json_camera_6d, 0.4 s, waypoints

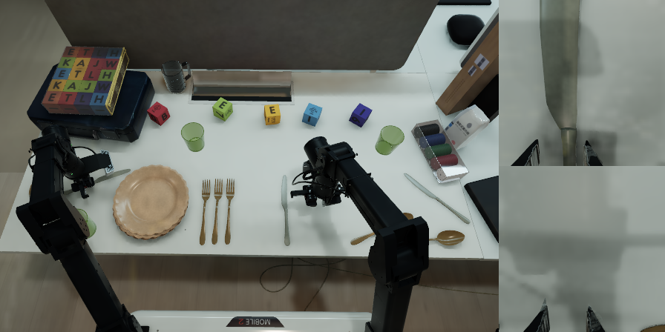R 196 108 952, 2 53 85, 100 -8 3, 23. L -503 48 1045, -4 39 92, 40 85 -35, 28. Camera 958, -1 -47 -88
{"right": {"position": [0.196, 0.108, 0.952], "rotation": [-0.081, -0.846, 0.528, 0.997, -0.079, 0.027], "gripper": 0.023}, "left": {"position": [-0.503, 0.048, 1.045], "rotation": [0.917, -0.351, 0.187, 0.396, 0.850, -0.346], "gripper": 0.028}}

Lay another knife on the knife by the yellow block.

{"right": {"position": [0.321, 0.096, 0.957], "rotation": [-0.325, -0.807, 0.494, 0.944, -0.304, 0.125], "gripper": 0.024}, "left": {"position": [-0.502, 0.049, 1.051], "rotation": [0.915, -0.357, 0.187, 0.401, 0.848, -0.347], "gripper": 0.028}}
